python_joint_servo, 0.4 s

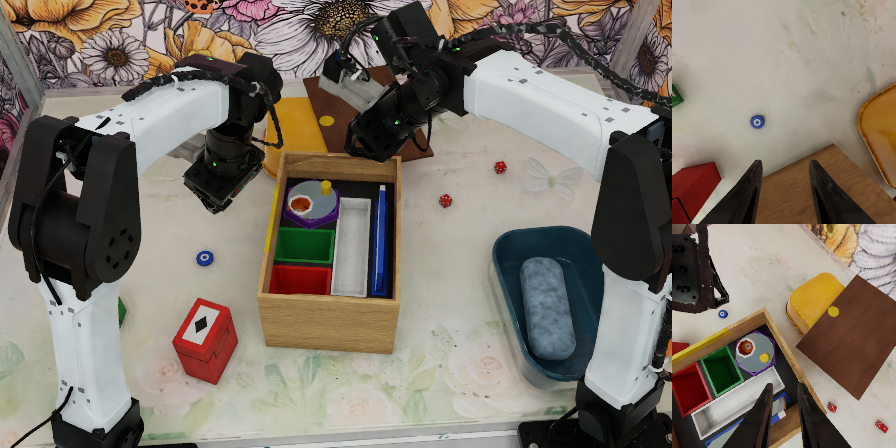R joints 32 105 93 -44 -12 -17, 388 -24 191, 36 46 -81, 79 -61 1, 26. L joints -26 111 92 -66 -16 -80, 366 177 115, 18 20 -96, 81 -58 3, 46. Camera -240 47 813, 61 -4 -79, -6 -100 0
right.servo_j([0.552, 1.829, 1.627, -0.762, -0.205, -0.299])
right.gripper.move(0.026)
left.servo_j([-0.451, 1.939, 1.604, -1.158, -0.272, -1.394])
left.gripper.move(0.046)

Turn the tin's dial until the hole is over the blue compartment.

right.servo_j([0.606, 1.851, 1.483, -0.570, -0.264, -0.352])
left.servo_j([-0.295, 1.794, 1.233, -0.890, -0.248, -1.163])
left.gripper.move(0.047)
